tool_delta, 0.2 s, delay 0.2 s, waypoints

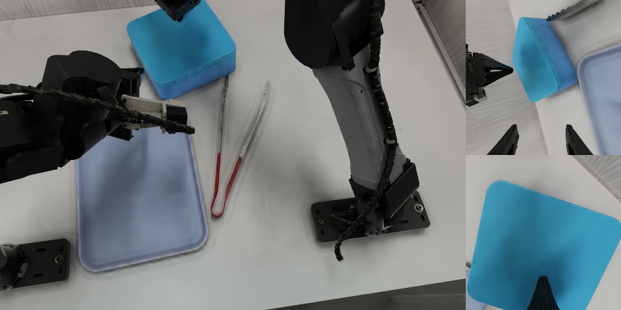R -104 484 509, -20 96 18, 68 0 74, 0. L -158 461 326, 23 57 79, -16 82 -54, 50. Camera 597, 0 92 40, 100 0 0

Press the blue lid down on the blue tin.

R489495538499500500500 L501501501500500501499
